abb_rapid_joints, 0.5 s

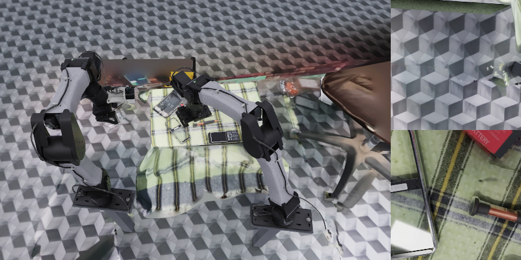R joints 49 123 107 -63 4 14, 312 30 91, 17 9 -98, 56 -83 2, 68. L joints 8 86 76 -78 16 83, 265 304 160, 6 -27 -96, -97 -26 1, 70. Camera -285 -48 1015, 51 6 -86, 11 -99 0
T_ROB_R: MoveAbsJ [48.8,123.2,107.5,-63.3,4.4,13.9], vmax, fine, tool0;
T_ROB_R: g_MoveTo 68.1;
T_ROB_L: MoveAbsJ [7.8,86.0,75.6,-77.5,16.5,82.6], vmax, fine, tool0;
T_ROB_L: g_MoveTo 69.8;

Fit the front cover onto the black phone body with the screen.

T_ROB_R: MoveAbsJ [51.3,134.1,121.6,-70.7,2.1,9.6], vmax, fine, tool0;
T_ROB_R: g_MoveTo 68.2;
T_ROB_L: g_MoveTo 70.1;
